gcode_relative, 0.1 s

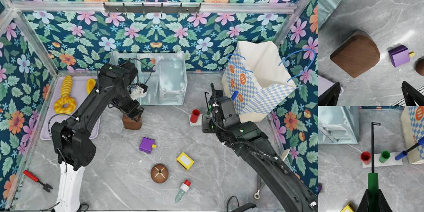R 341 -211 201, 64 0 -77, 1 -100 0, 14. L 396 111 143, -5 -12 -99, -66 -74 12, 91. Camera -5 -2 853, 53 -1 -85, 0 -100 1

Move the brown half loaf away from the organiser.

T1 G91 G1 X0.0 Y0.0 Z0.0 A0.0 B0.0 C0.0 S0.0
T2 G91 G1 X1.5 Y0.0 Z-0.5 A0.5 B-0.5 C-3.6 S92.6
